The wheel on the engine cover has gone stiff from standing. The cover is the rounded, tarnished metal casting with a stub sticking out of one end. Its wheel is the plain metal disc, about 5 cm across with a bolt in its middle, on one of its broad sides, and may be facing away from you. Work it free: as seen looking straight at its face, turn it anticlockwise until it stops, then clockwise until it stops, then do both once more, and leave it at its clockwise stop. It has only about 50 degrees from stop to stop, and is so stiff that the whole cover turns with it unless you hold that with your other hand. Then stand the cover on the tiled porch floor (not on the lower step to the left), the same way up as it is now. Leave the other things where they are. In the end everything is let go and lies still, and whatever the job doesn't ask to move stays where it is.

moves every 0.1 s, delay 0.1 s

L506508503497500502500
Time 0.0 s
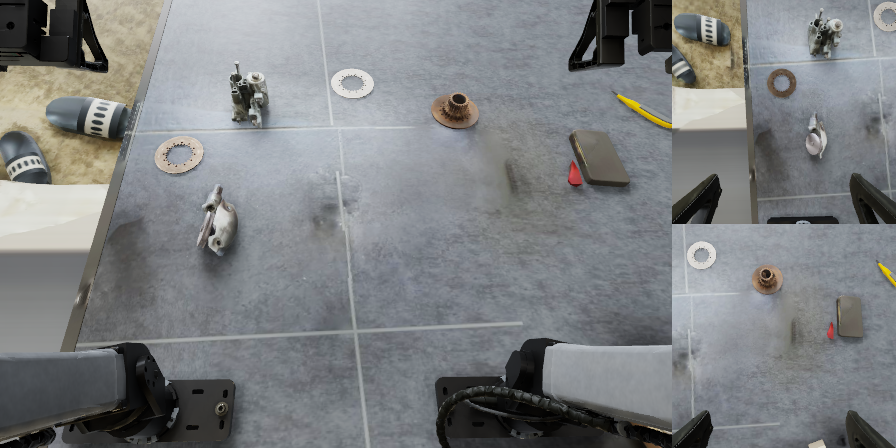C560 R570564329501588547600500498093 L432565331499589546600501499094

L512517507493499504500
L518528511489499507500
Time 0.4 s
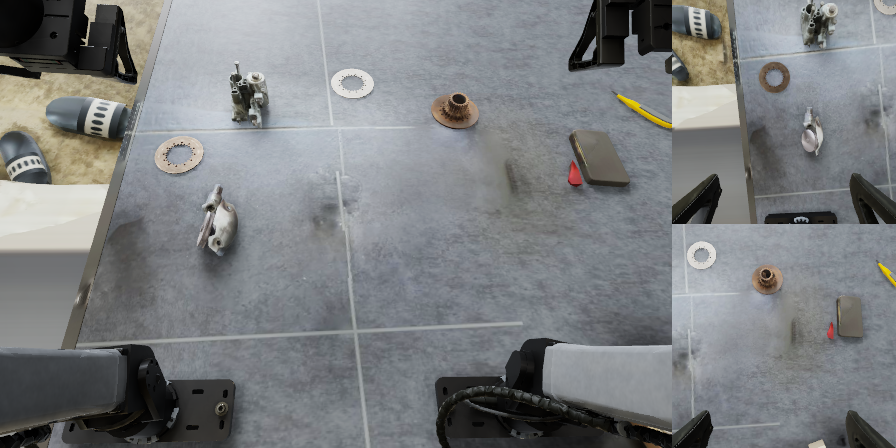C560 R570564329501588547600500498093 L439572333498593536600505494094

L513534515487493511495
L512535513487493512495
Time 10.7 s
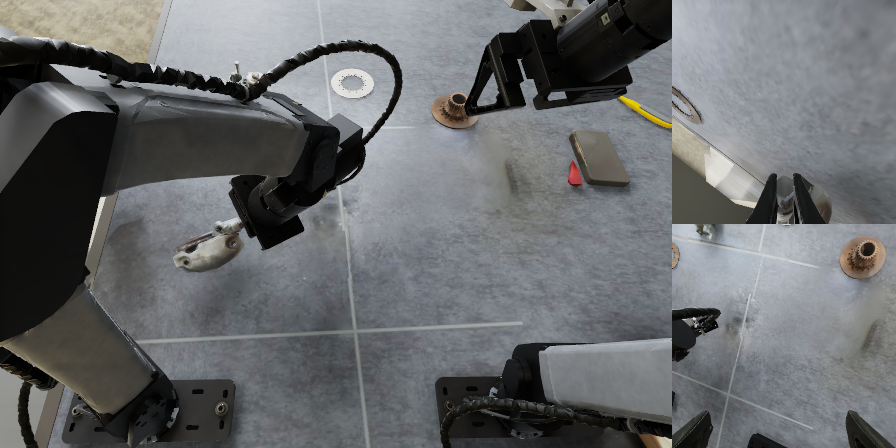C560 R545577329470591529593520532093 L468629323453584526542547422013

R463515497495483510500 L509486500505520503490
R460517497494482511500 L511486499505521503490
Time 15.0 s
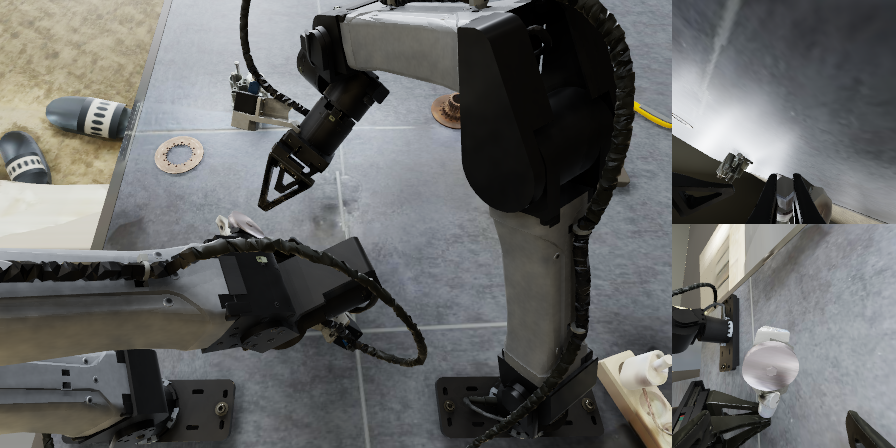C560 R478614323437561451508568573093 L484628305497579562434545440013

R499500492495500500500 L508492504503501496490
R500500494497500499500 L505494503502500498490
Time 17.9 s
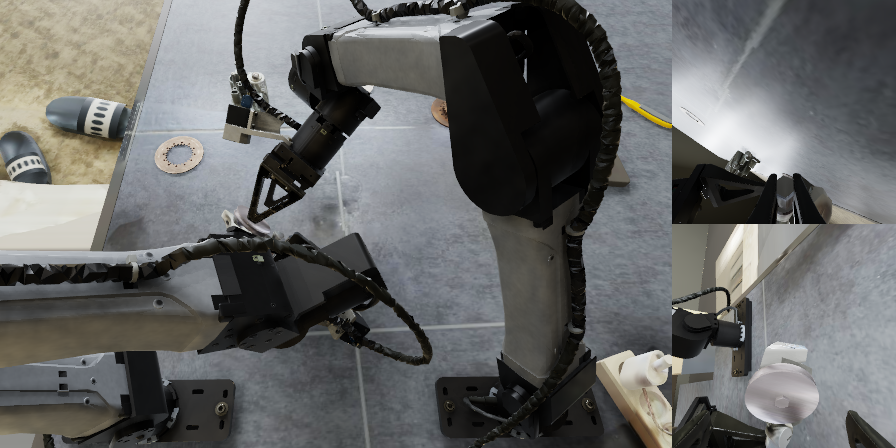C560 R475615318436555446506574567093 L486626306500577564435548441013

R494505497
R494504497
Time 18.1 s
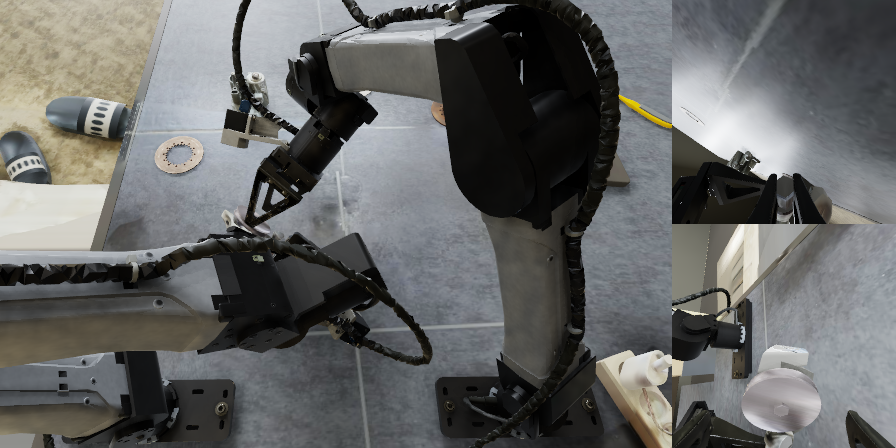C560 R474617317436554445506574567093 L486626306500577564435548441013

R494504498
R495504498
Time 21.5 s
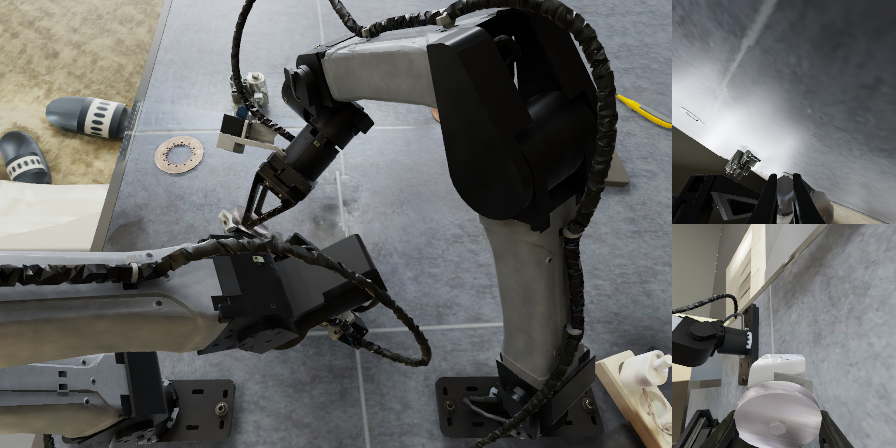C560 R472616315434550444516582554055 L486626306499577564434548442013

R500505504469527467490 L502501500
R501505504480519476490 L502501500
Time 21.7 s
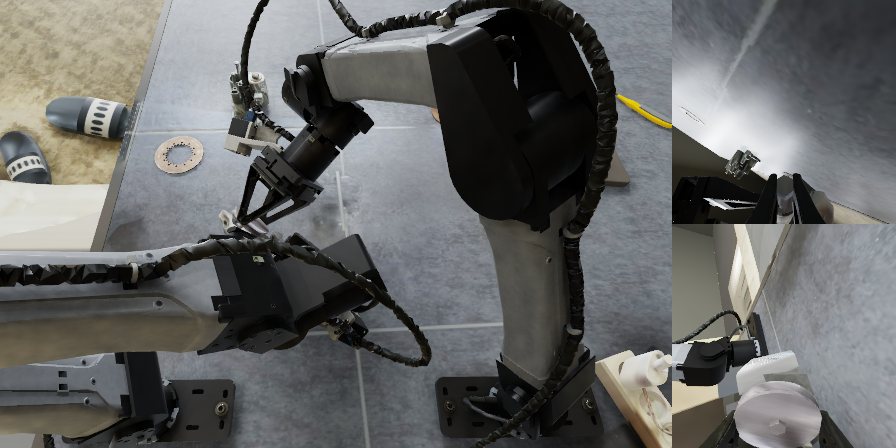C560 R472617316434551445533586539055 L486626306499577564434548442013

R501503503486513483490 L502501500
R500501500498502495490 L502502500
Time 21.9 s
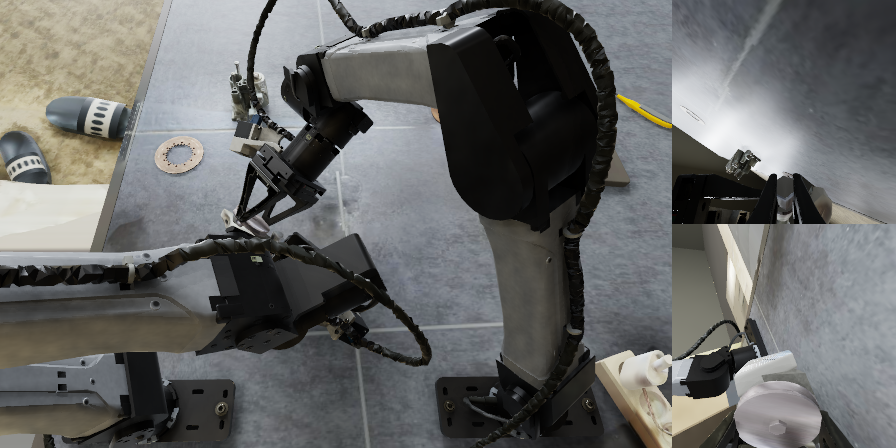C560 R472618316434553446541585534055 L486626306500577564435549441013

R500499499508493505490 L501502500
R500499499520484515490 L501502500
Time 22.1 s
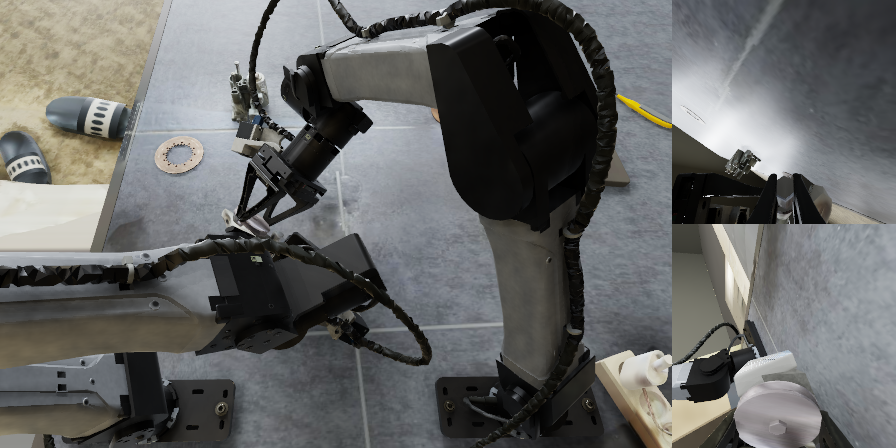C560 R472618316434553446541585533055 L486626306500577564435549441013

R500499499530475524490 L502502500
R500499499538469531490 L502502500
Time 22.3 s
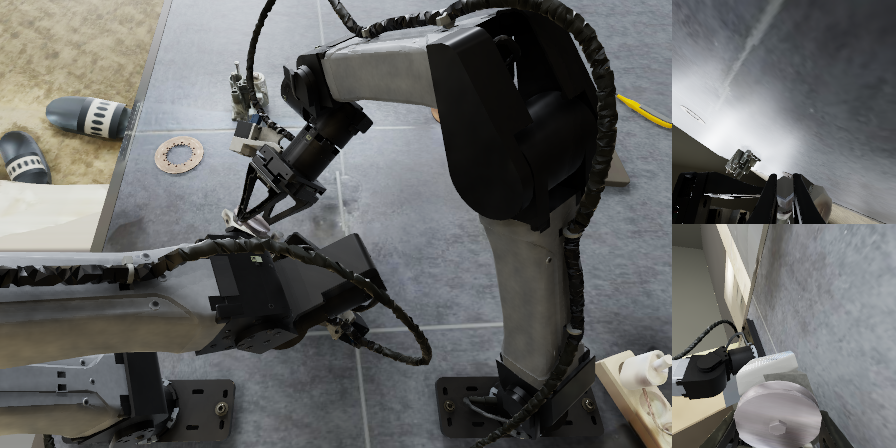C560 R472618317434553446535584541055 L486626306500577564435549441013

R500499499542465534490 L501502500
R500499498544464536490 L501503500
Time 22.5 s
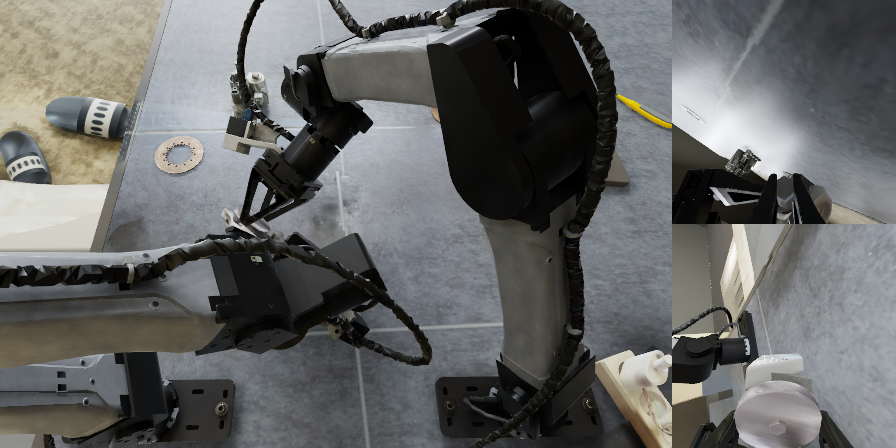C560 R472618317434553446512578562055 L486626306500577564435549442013

R500499498546463537490 L501503499
R500499498541467533490 L502503499
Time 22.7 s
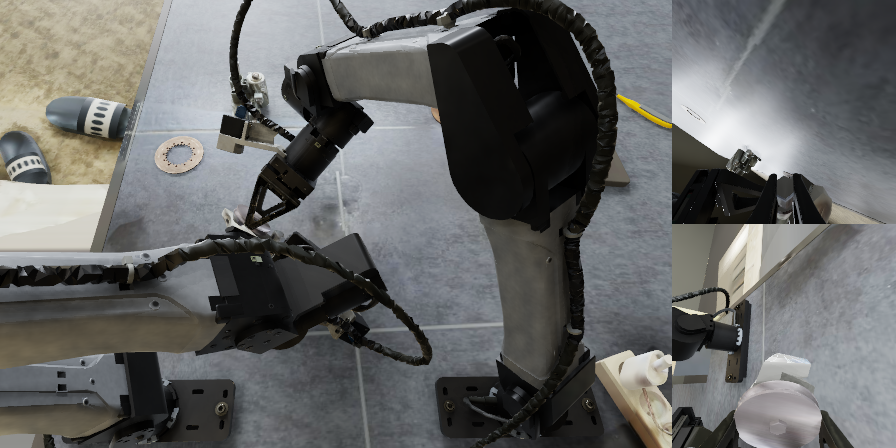C560 R472618317434553446490564576055 L486625306500576564435549442013

R500499498536470529490 L501503499
R500499498526479520490 L501503499
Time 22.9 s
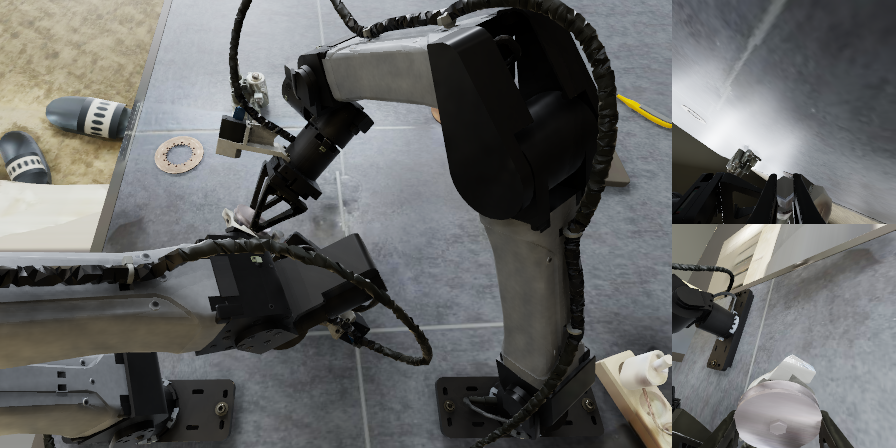C560 R472618317434551446472551582055 L486625306500576564435549442013

R500501499520484513490 L501503499
R500504502509495501490 L501503499
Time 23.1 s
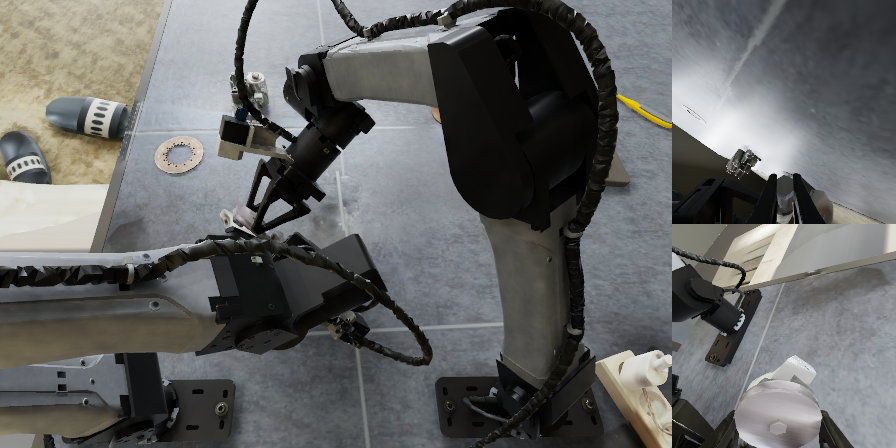C560 R472616316433549444466546582055 L486625306500577564435549442013

R500505503499503491490 L501503499
R500506503487513481490 L501503499
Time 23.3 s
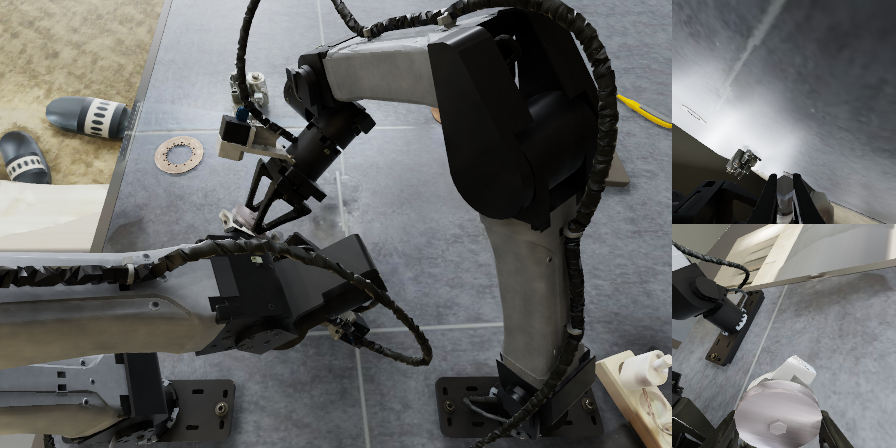C560 R472616316433549444465546582055 L486626306500577564435549442013

R500506503476521472490 L501503499
R500506503468528465490 L501503500
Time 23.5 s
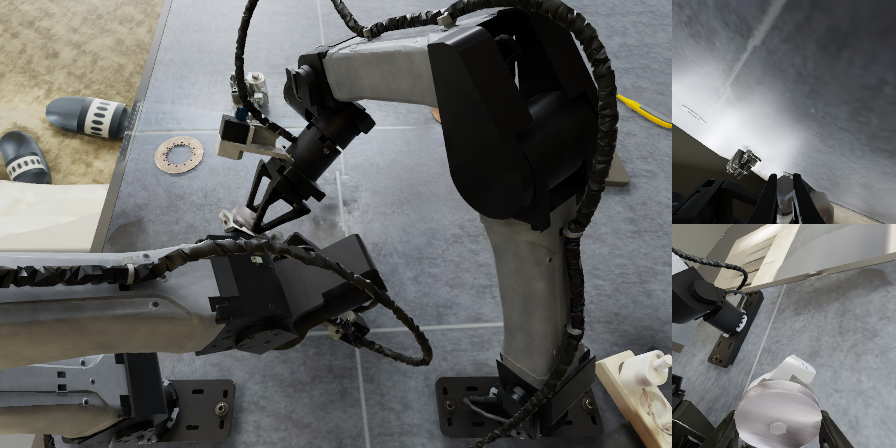C560 R472616316433549444471552580055 L486626306500577564435549442013

R500505503463531461490 L501502500
R500505504461533460490 L501502500
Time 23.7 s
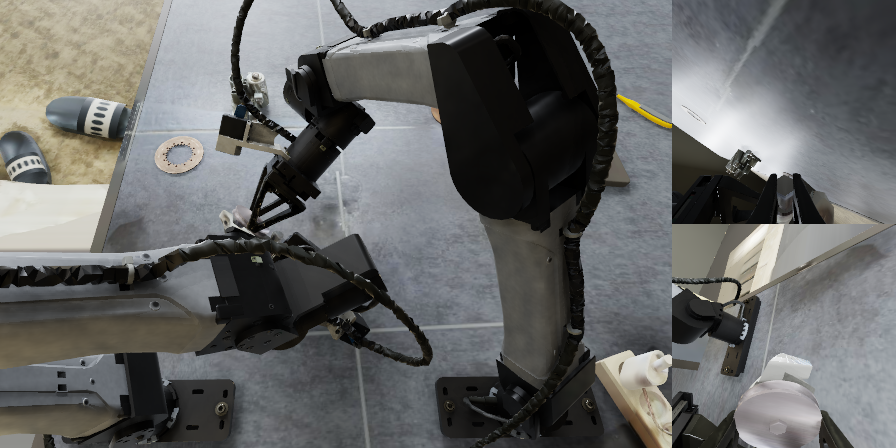C560 R472617316433549444494571570055 L486626305500577564435549441013

R499505504460534459490 L501502500
R499505504465530463490
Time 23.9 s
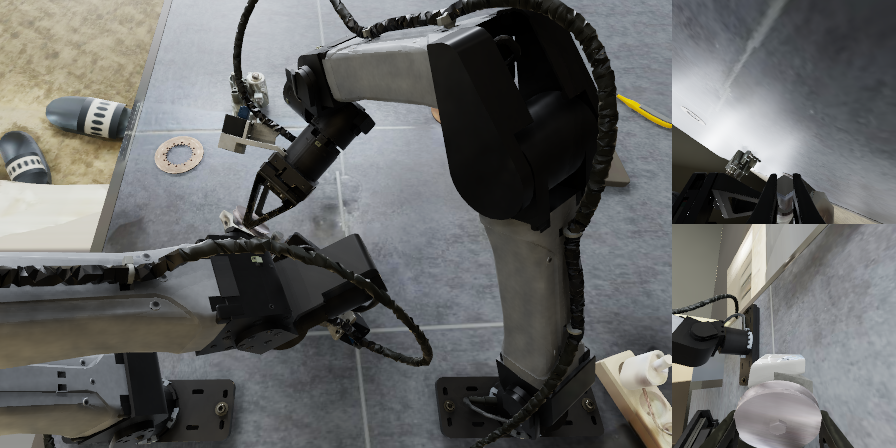C560 R472616315433549444516583553055 L486626305500577564435549441013

R499505504470526467490
R499505504481518476490
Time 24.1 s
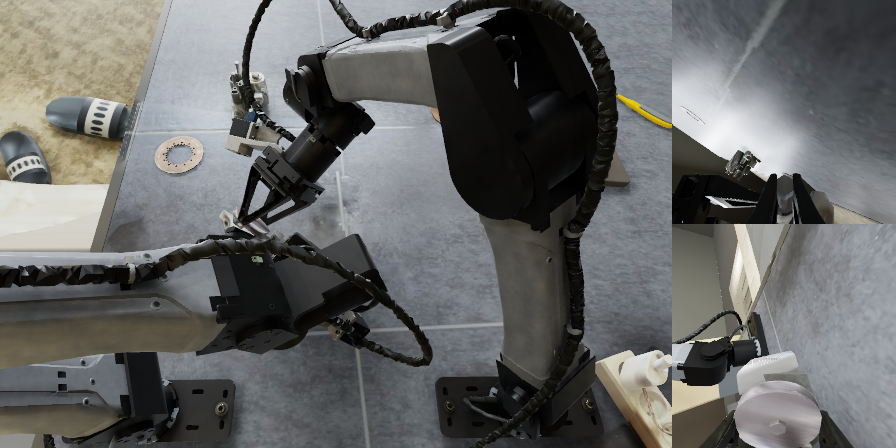C560 R472617315434550445534586538055 L487626305500577564435549441013

R499503503487513483490
R499500501490509488490
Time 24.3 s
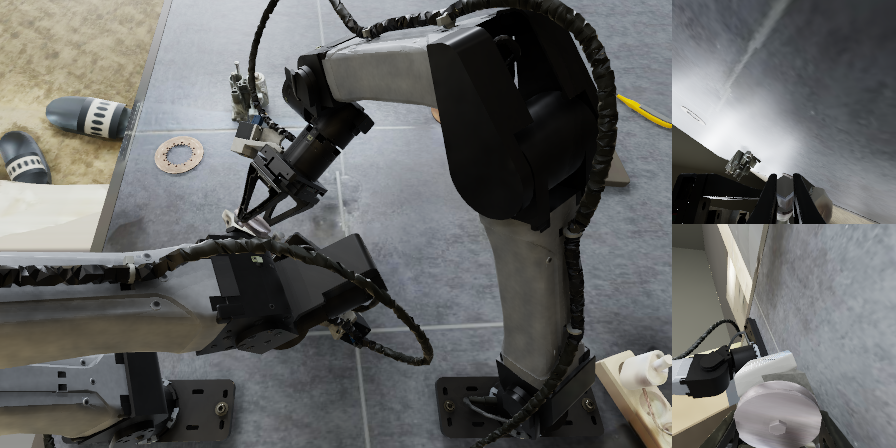C560 R472618316435553446541585533055 L487626306500577564436549441013

R499498500491507491490
R498497499492506493490
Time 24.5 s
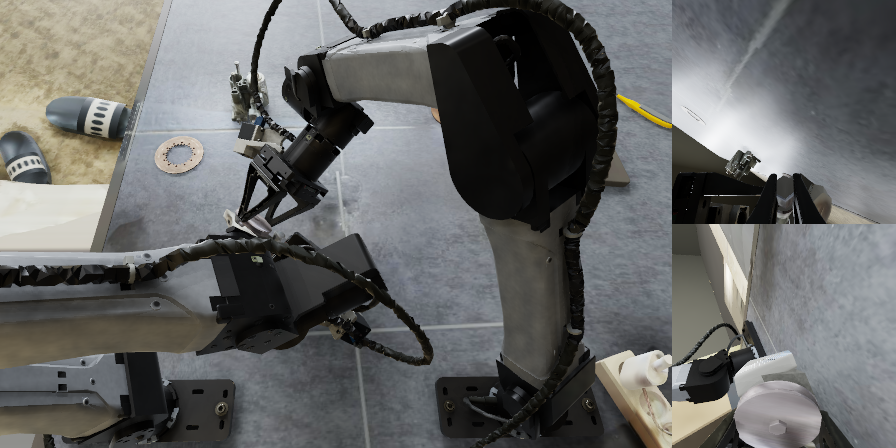C560 R473618317435554446543584532055 L487626306500577564436549441013

R498496498492506494490
R498496498492505494490
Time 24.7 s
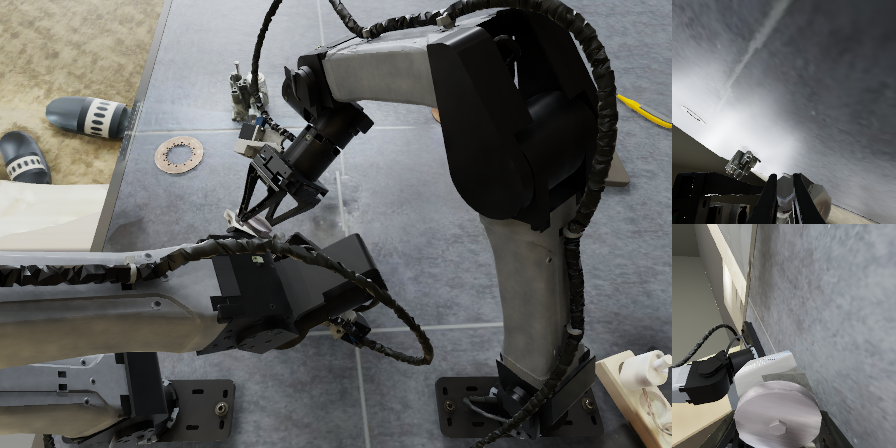C560 R473618317435554447544584532055 L487626306500577564436549441013

R498496497492505494490
R498495497493505494490
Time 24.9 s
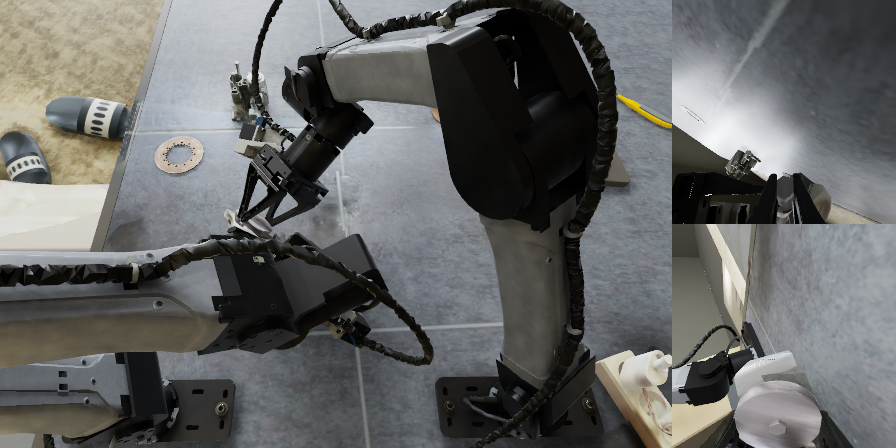C560 R473619317435554447544584531055 L487626306500577564435549441013

R498495497493505494490
R499495497492505494490
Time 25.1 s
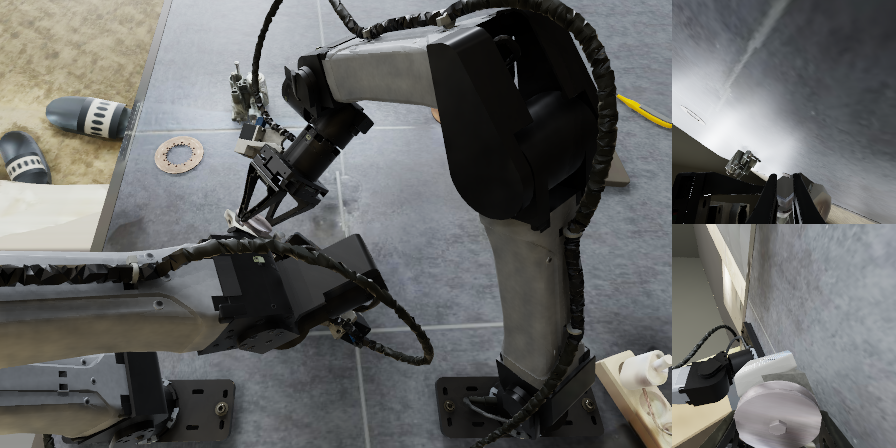C560 R473619317435554447544584531055 L487626306500577564435549441013

R498495497493505495490
R498495497493505495490
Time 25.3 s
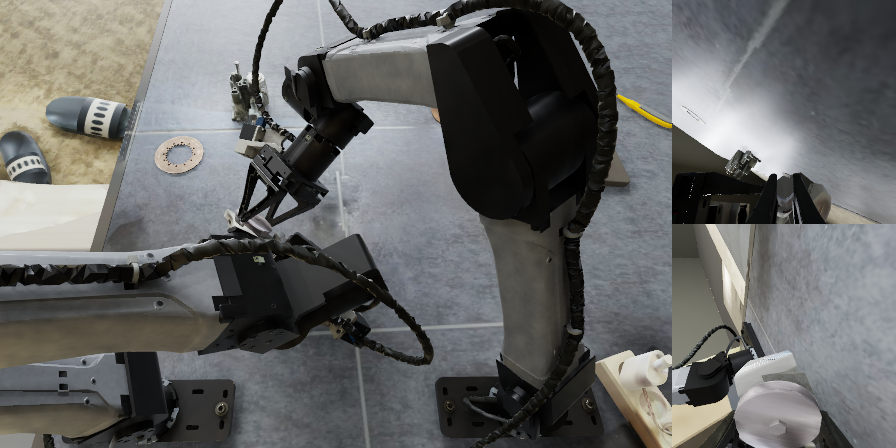C560 R473619317435554447545584531055 L487626306500577564435549441013

R498495497493505495528
R498494497493504495528
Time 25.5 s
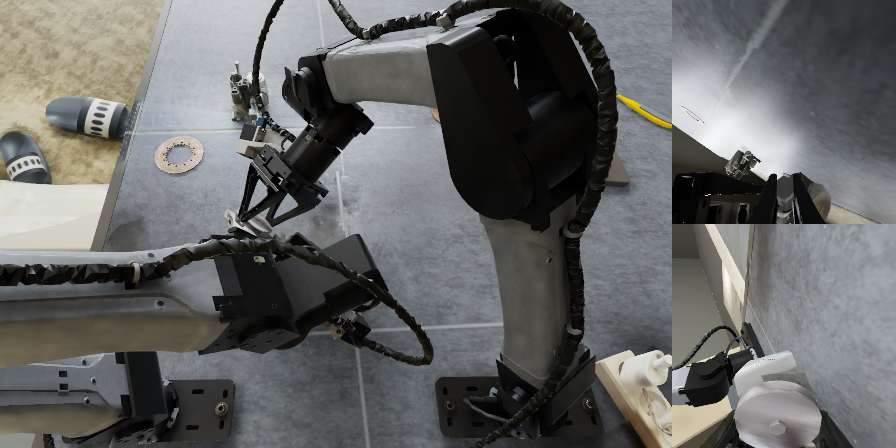C560 R473619317435554447546584530058 L487626306500577564435548441013

R498494497494504496524
R499495498497502497500 L498498501
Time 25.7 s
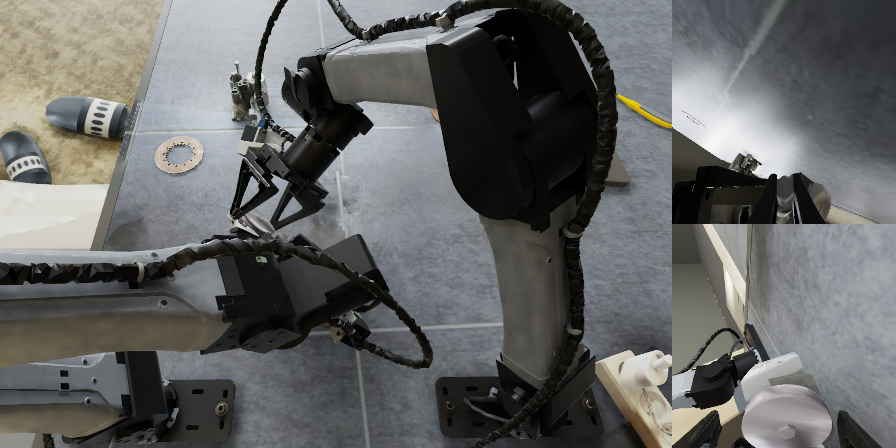C560 R472618316434553446547584526081 L487627305500578563433547442013

R500496499 L497497501
R500496500 L497497501
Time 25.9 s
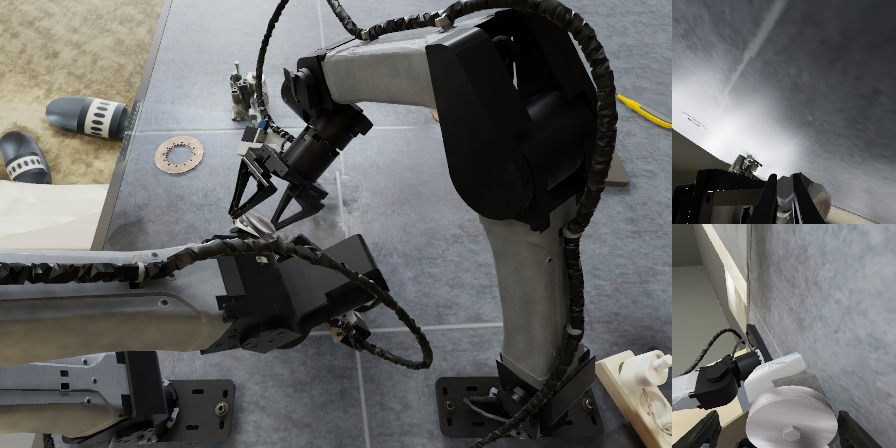C560 R472618316434553446548584524082 L487627305501578563433547442013

R507491505 L497497501
R513485511 L497497501502498499490
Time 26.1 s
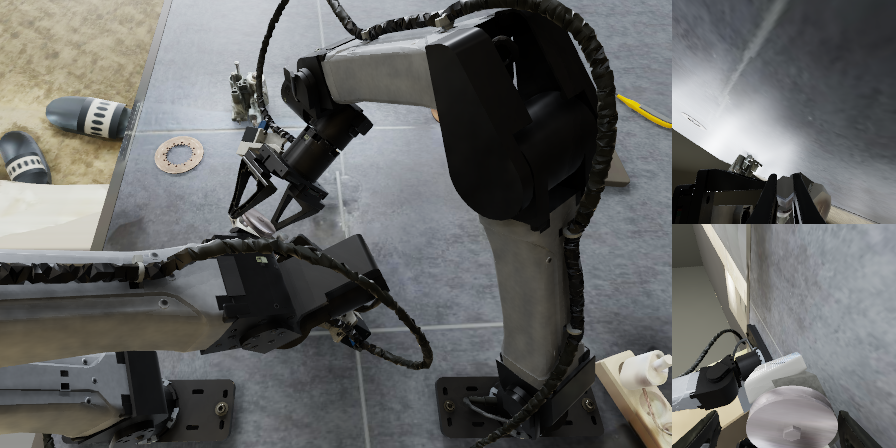C560 R472618316435553446549584523082 L487627305501578563433547442013

R521476519 L497497501
R527470525 L497497501
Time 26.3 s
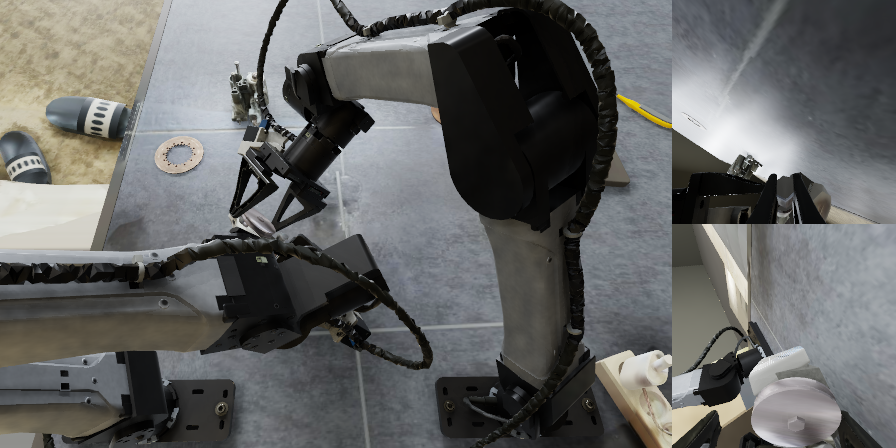C560 R474615318434553446549584523082 L487627305501577563433547443013

R524476519 L497498500
R522483510499498497500 L497500500498497497490
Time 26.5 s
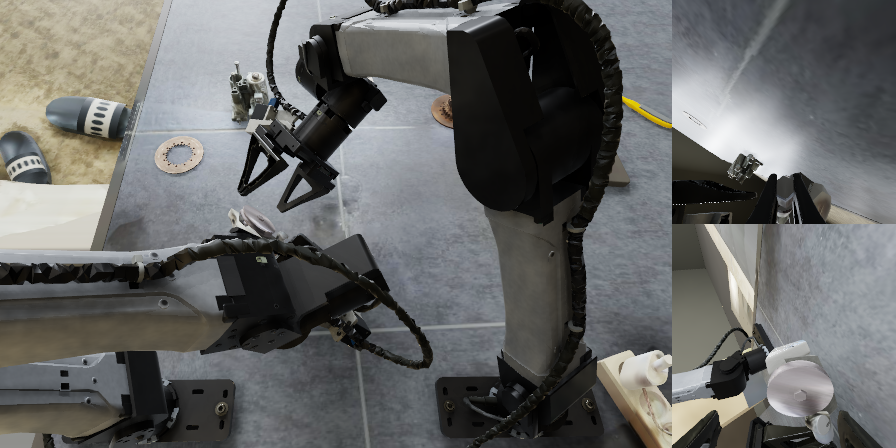C560 R478609324432552449547585524082 L487627305501577563433547443013

R520488505498497496500 L497501500495497496490
R513493501498496496500 L498504499490496493490
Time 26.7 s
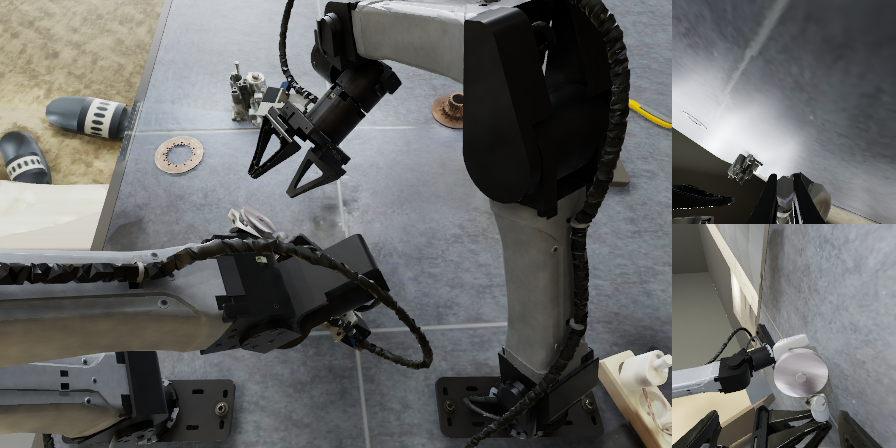C560 R480607325432552448547585523082 L487627305501578562434547441013

R510497500500497496500 L498506499486495491490
R509501499500498496500 L500510498486496491490
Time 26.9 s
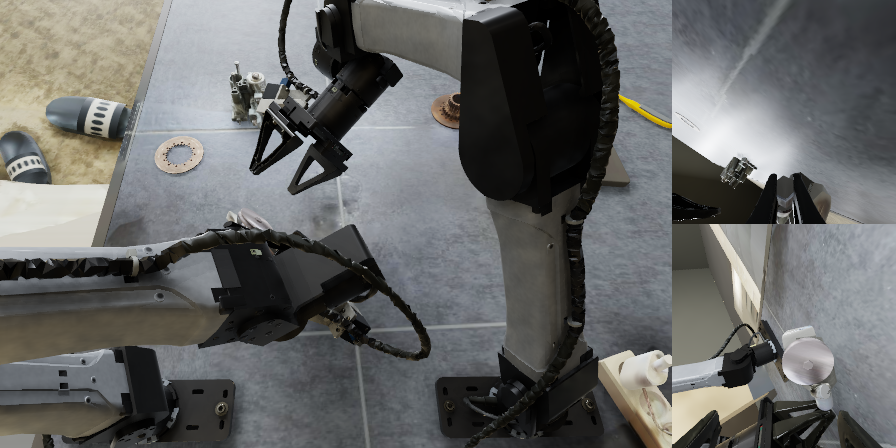C560 R480606325433551447547585523082 L486628306501581559437546438013

R507502500500498496500 L503513496488498491490
R507503501501498496500 L505514496492500493490
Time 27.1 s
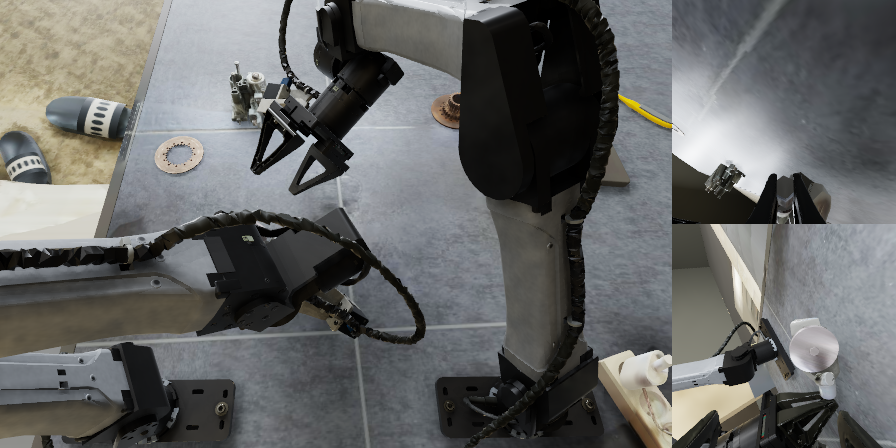C560 R481605324433551446547585522082 L486630306503585552441544432013

R506503501501499496500 L505517497495501495490
R506503502501499496500 L500520496496501498490
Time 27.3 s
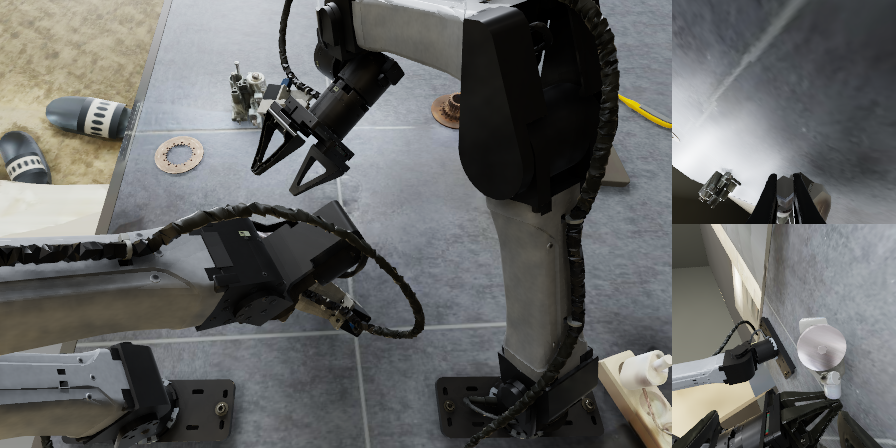C560 R481605324433551446547586522082 L487631306507586550442545431013

R506503502501499496500 L497520495496500500490
R506503502501499496500 L496517495496500501490
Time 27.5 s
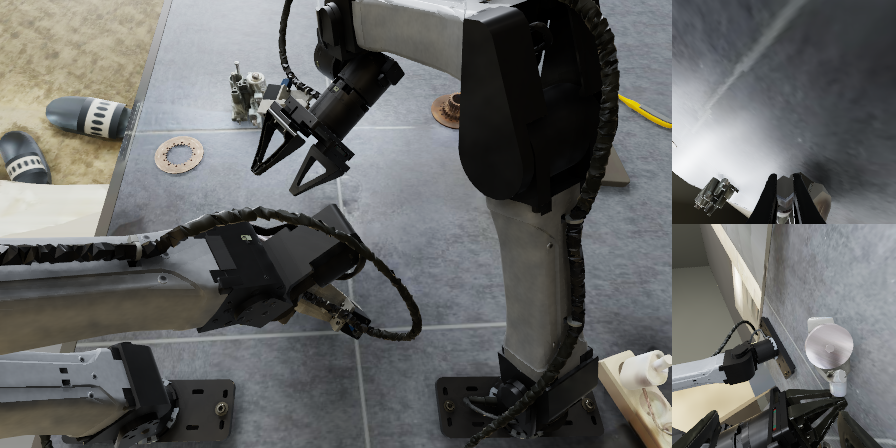C560 R481605324433551446547586522082 L487633305507587549442543431013

R506503503501499496500 L495514495496500501490
R506503502501499496500 L495512495497500501490
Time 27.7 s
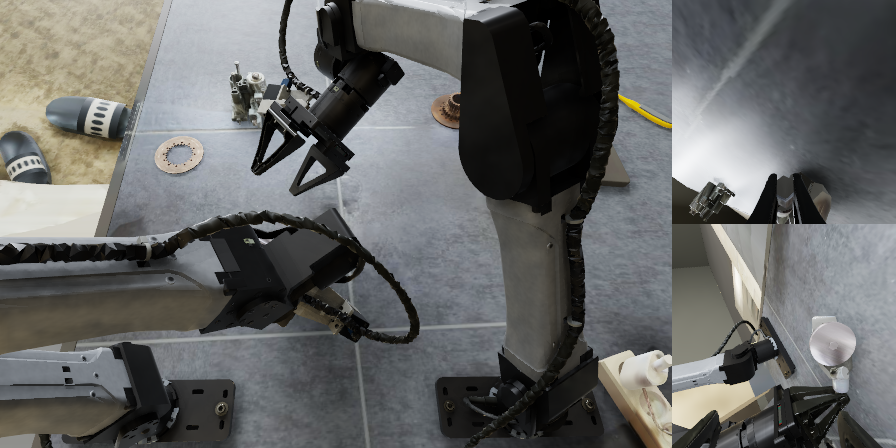C560 R481605324434551445547585522082 L487635305506588548441542431013

R505503503501499497500 L493511495497500501490
R504503502501499497500 L495508496
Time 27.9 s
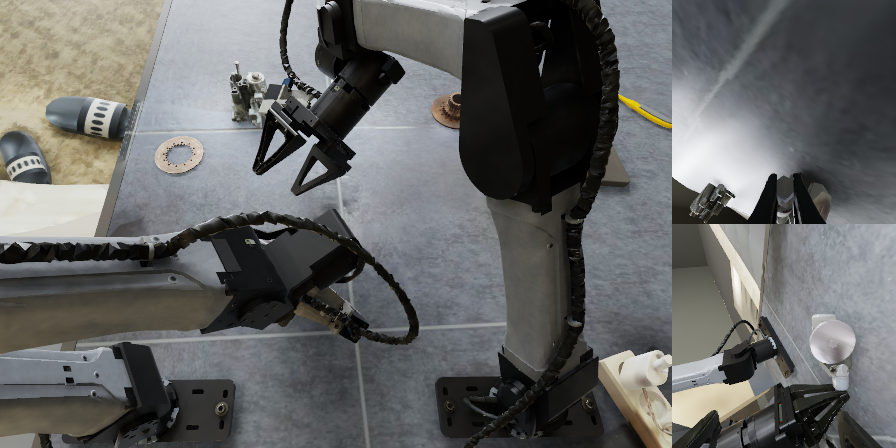C560 R481605324434551446548585522082 L487635305506587548441542431013

R503503502501499498500 L497506497498499500490
R503503502502499498500 L499503498499498499490
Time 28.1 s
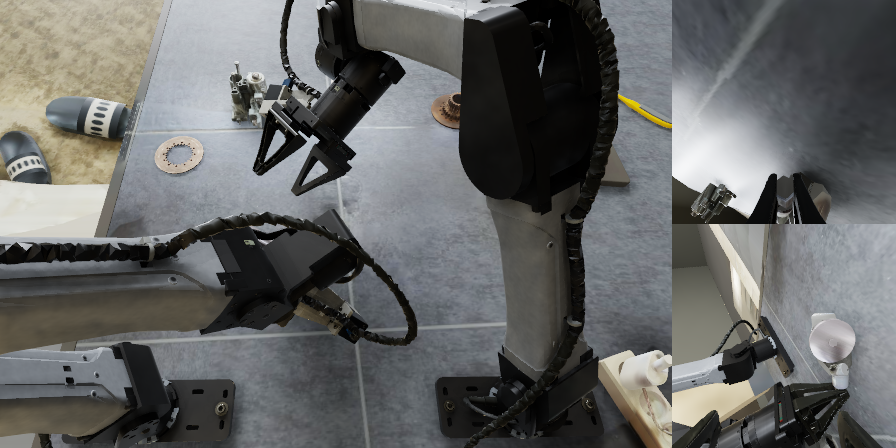C560 R481605324434551445548585522082 L487635305506587548440542432013

R503503502 L500501499
R503503502 L501500500500498498490
R503502502
R503503502
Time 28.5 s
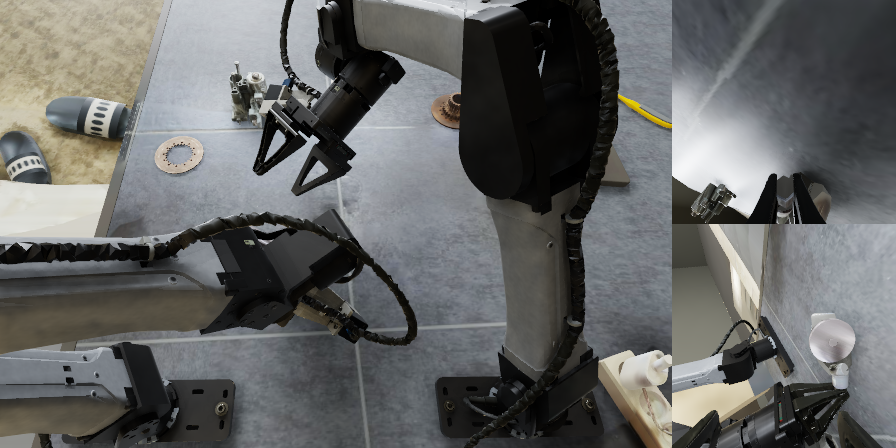C560 R481606324434552445548585522082 L487635305506587548440542432013

R503502502
R503502502
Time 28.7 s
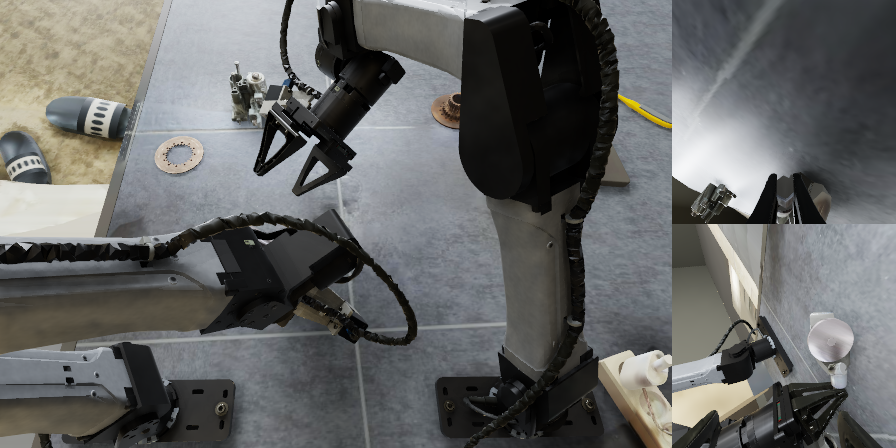C560 R482606324434552445548585522082 L487635305506587548440542432013

R502501502
R502501502
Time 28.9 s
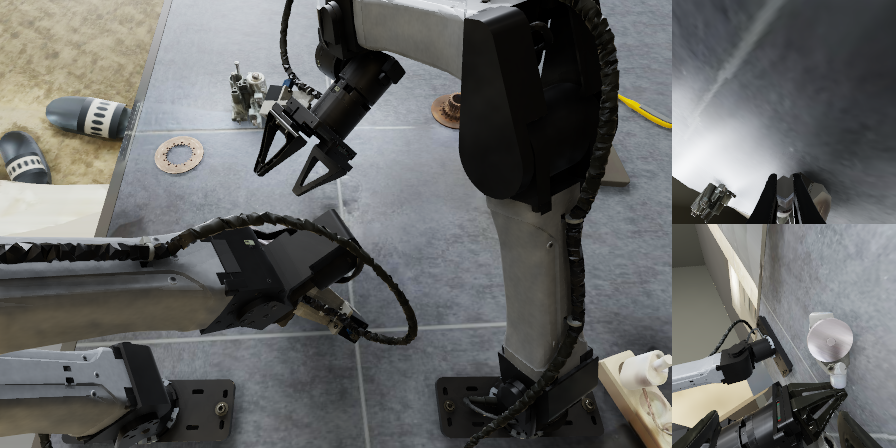C560 R482606324434552445549584523082 L487635305506587549441543431013

R502501502
R502501502
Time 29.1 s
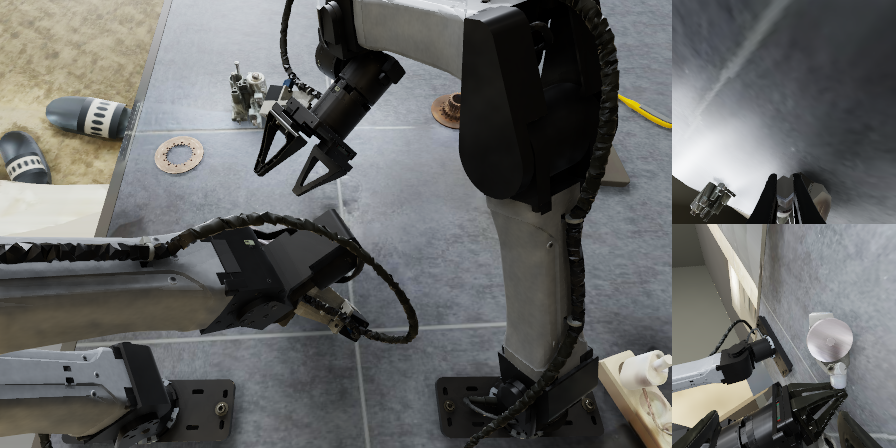C560 R482606324434552445549584523082 L487635305507587549442543431013

R502501502
R502501502 L499501498
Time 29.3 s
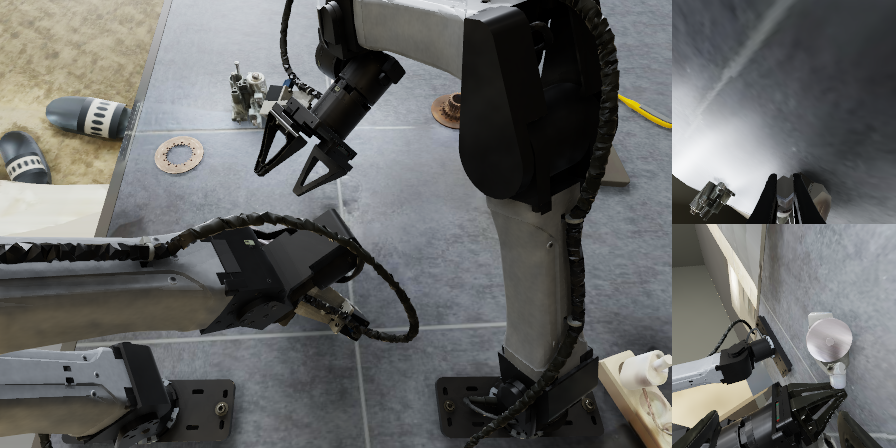C560 R482606324435553446549584523082 L487635305507587549442544431013

L499501498
L499501498
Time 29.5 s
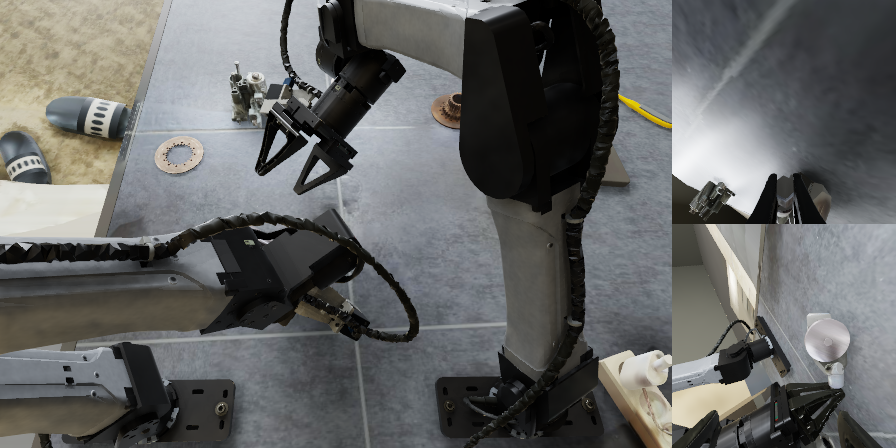C560 R482606325435553446549584524082 L487635305507587549443544431013

L499501498
L499501498
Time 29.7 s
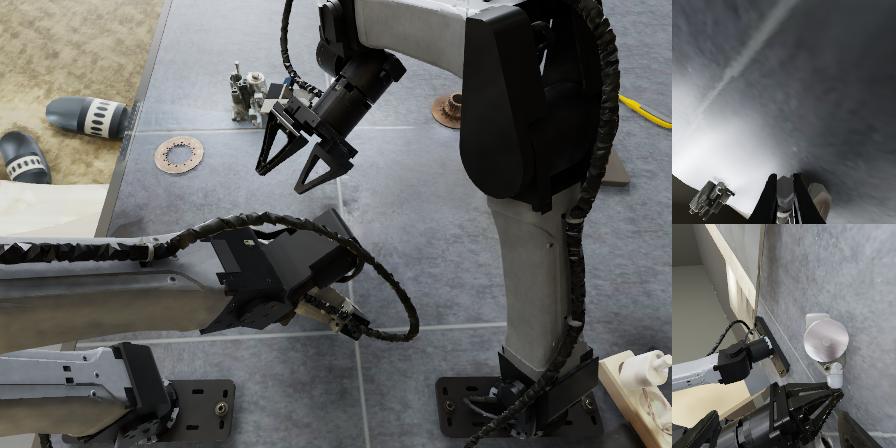C560 R482606325435554446549584524082 L487635305507587549443544431013

L499501498499501500514
L499502498499501500514
L499502498499500501513
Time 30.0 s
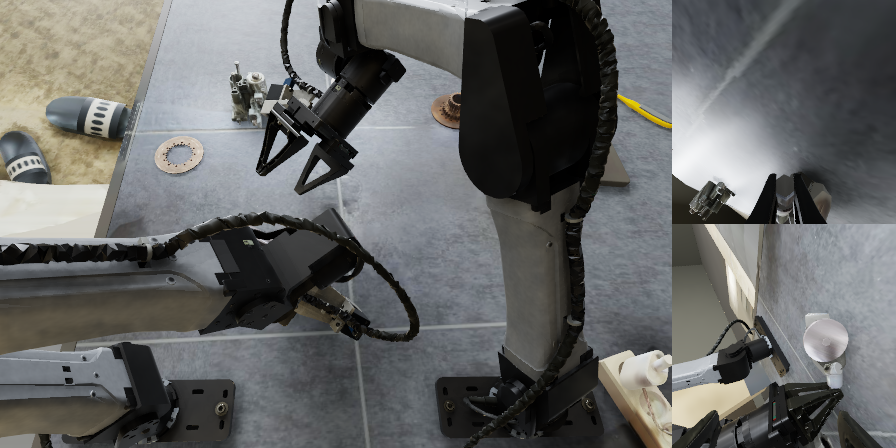C560 R482606324435554446549584524082 L487634305508586550443545431026

L498503498
L497504497
